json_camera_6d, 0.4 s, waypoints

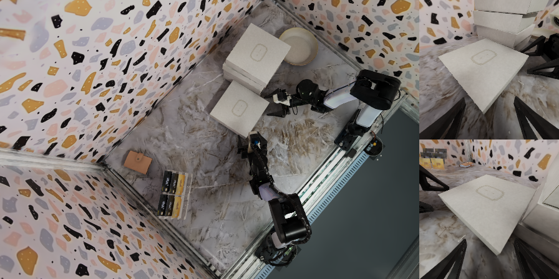R 267 -153 1172, -91 16 37, -11 -98 16, 78. L 171 -14 1134, -15 -84 53, 98 -18 1, 80. Camera 1164, 0 -16 -99
{"right": {"position": [0.267, -0.153, 1.172], "rotation": [-0.391, -0.104, -0.915, -0.109, -0.981, 0.158], "gripper": 0.078}, "left": {"position": [0.171, -0.014, 1.134], "rotation": [-0.089, -0.518, -0.851, 0.984, -0.178, 0.005], "gripper": 0.080}}

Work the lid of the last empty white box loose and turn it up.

{"right": {"position": [0.267, -0.153, 1.172], "rotation": [-0.391, -0.104, -0.915, -0.109, -0.981, 0.158], "gripper": 0.080}, "left": {"position": [0.163, -0.003, 1.159], "rotation": [-0.098, -0.560, -0.823, 0.976, -0.216, 0.031], "gripper": 0.080}}
